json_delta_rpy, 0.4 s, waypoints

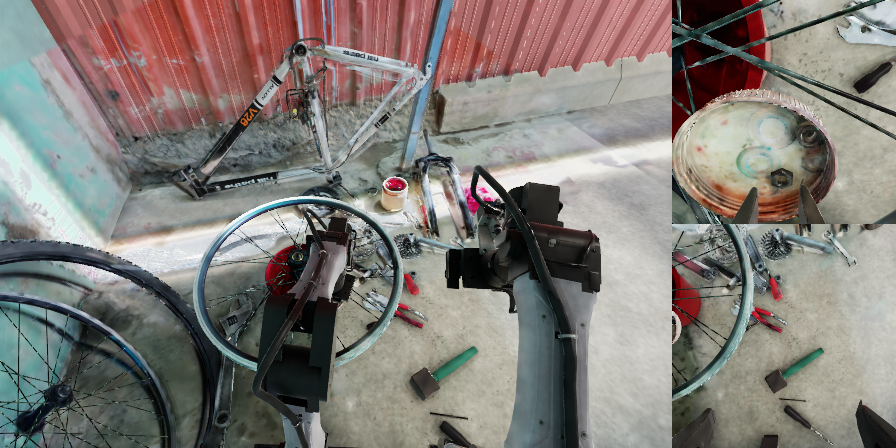R 279 -180 423, 48 0 -87, -3 -100 -1, 92. L 358 100 201, 13 8 -99, -27 -96 -12, 24. Camera -64 49 924, 68 4 -73, 3 -100 -3

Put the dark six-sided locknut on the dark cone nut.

{"right": {"position": {"x": 0.1, "y": 0.2, "z": 0.3}, "rotation": {"roll": 0.1, "pitch": -0.1, "yaw": 0.0}}, "left": {"position": {"x": -3.1, "y": -0.2, "z": -18.9}, "rotation": {"roll": 1.4, "pitch": 1.5, "yaw": 0.5}, "grip": 0.27}}
